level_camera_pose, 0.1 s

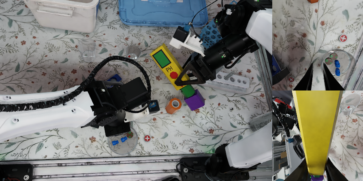R 184 557 246, -65 71 -28, 34 60 72, 35. L 31 661 150, 25 97 7, 22 1 -97, 23. Camera 694, 11 93 35, 99 -11 0
R546639311435571472534560572035 L508665287525597507522501403023

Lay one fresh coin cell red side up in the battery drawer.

R546639311435571472534560572000 L505667293523597505522500402022
